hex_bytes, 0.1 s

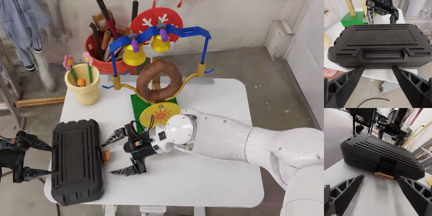R -134 837 379, -84 53 -10, -31 -32 90, 78. L -306 837 364, 70 70 13, 18 1 -98, 72. Camera 868, 3 83 56, 100 -3 0

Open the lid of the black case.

80C80481A80080080018B8027FE7FA800800800272
